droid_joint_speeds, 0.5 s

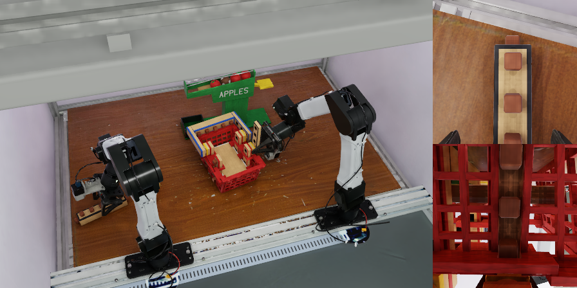R joints 16 105 56 -28 -75 103, 270 -71 114, -18 95 -26, -98 -19 0, 31. L joints 16 92 52 -52 -30 -91, 216 454 50, -17 47 -87, 96 28 -3, 71. Camera -598 311 1164, 65 -19 -74, -27 -96 1

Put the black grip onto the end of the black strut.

[0.00, 0.00, 0.00, 0.00, 0.00, 0.00, 0.78, 0.05, 0.04, -0.06, 0.14, 0.00, 0.06, 0.21]
